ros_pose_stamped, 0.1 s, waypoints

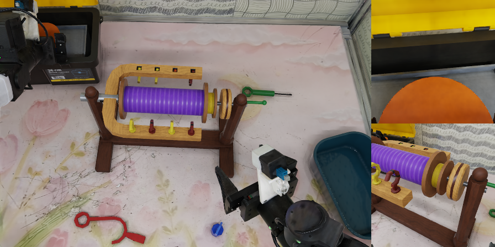R 209 -144 233, 86 43 -26, 44 -90 0, 88. L 562 300 136, 84 -2 -55, -3 -100 0, 87. Camera -3 -11 843, 43 -4 -90, -1 -100 4
right_pose: {position: {x: 0.2091, y: -0.1441, z: 0.2329}, orientation: {x: -0.773, y: -0.181, z: -0.592, w: 0.139}}
right_gripper: {position: 0.0878}
left_pose: {position: {x: 0.5616, y: 0.2997, z: 0.1365}, orientation: {x: 0.879, y: -0.012, z: 0.477, w: 0.007}}
left_gripper: {position: 0.0872}

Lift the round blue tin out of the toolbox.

right_pose: {position: {x: 0.2092, y: -0.1443, z: 0.2324}, orientation: {x: -0.773, y: -0.181, z: -0.592, w: 0.139}}
left_pose: {position: {x: 0.5613, y: 0.2997, z: 0.1374}, orientation: {x: 0.881, y: -0.012, z: 0.473, w: 0.009}}
left_gripper: {position: 0.0878}
